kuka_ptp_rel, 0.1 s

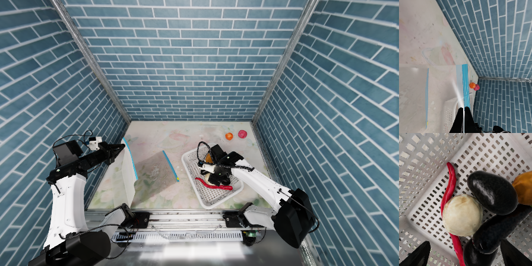R joints 34 76 55 -58 -6 -34, 201 -148 109, 11 21 -97, 93 -37 2, 81. L joints 33 58 58 -42 54 -42, 286 325 285, 80 -45 -40, 24 -37 90, 3. Camera -57 -61 801, 64 -1 -77, -1 -100 1

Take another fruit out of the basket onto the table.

R: PTP_REL {A1 2.57, A2 0.21, A3 -0.67, A4 0.84, A5 2.90, A6 -0.32}
R: GRIP(81.5)
L: GRIP(0.0)
